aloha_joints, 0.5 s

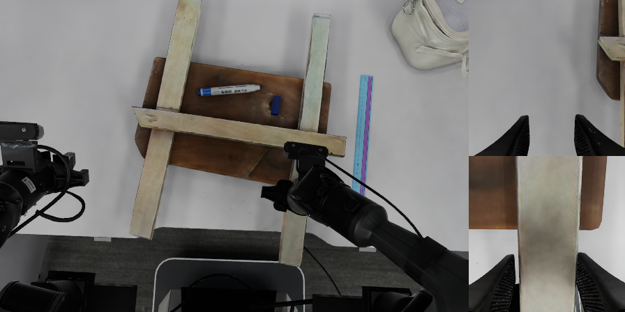R joints 47 95 -47 -7 47 57, 200 -126 80, 9 -3 -100, -12 -99 1, 44. L joints -11 54 -38 8 46 -14, 234 284 204, 52 0 -86, -1 -100 0, 34. Camera 102 -9 859, 22 1 -98, 4 -100 0
[-0.184, 0.944, -0.658, 0.139, 0.805, -0.237, 0.34, 0.812, 1.655, -0.825, -0.118, 0.814, 1.002, 0.44]

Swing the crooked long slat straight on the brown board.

[-0.184, 0.944, -0.658, 0.139, 0.805, -0.237, 0.35, 0.809, 1.645, -0.825, -0.112, 0.805, 0.983, 0.40]
